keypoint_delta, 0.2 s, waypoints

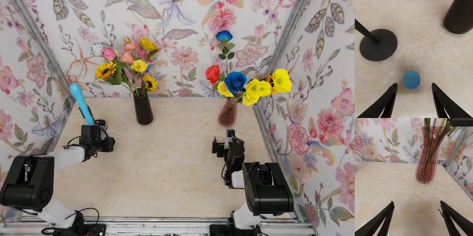R 227 774 520, 1 27 96, 100 -5 0, 93. L -359 821 537, 6 74 67, 100 -1 -8, 65. Camera 870, 0 76 65, 100 0 0

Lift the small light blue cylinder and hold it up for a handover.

L499505509503496505495494506
